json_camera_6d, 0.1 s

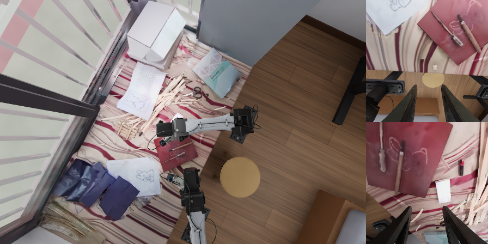R -20 42 1026, -2 8 100, -64 -77 4, 59. L 28 291 966, -7 1 100, 38 -92 4, 47. Camera 1127, 0 -7 -100
{"right": {"position": [-0.020, 0.042, 1.026], "rotation": [-0.766, 0.639, -0.068, -0.642, -0.765, 0.043], "gripper": 0.059}, "left": {"position": [0.028, 0.291, 0.966], "rotation": [-0.921, -0.385, -0.061, 0.383, -0.923, 0.041], "gripper": 0.047}}

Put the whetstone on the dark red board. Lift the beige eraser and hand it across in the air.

{"right": {"position": [-0.041, -0.009, 1.024], "rotation": [-0.600, 0.798, -0.059, -0.799, -0.601, 0.017], "gripper": 0.068}, "left": {"position": [0.060, 0.275, 1.008], "rotation": [-0.952, -0.307, 0.017, 0.307, -0.950, 0.058], "gripper": 0.044}}
